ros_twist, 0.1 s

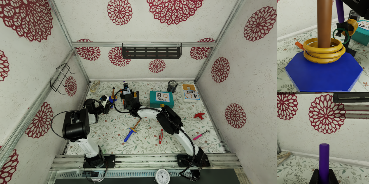R 477 152 219, 97 24 5, 24 -97 -1, 12. L 397 262 115, 71 -66 -25, -68 -73 1, 19. Camera -127 54 885, 64 -1 -77, -1 -100 0

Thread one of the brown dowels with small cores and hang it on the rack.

right_twist: {linear: {x: 0.000, y: 0.000, z: 0.000}, angular: {x: 0.00, y: 0.00, z: 0.00}}
right_gripper: {position: 0.000}
left_twist: {linear: {x: 0.000, y: 0.000, z: 0.000}, angular: {x: 0.00, y: 0.00, z: 0.00}}
left_gripper: {position: 0.000}
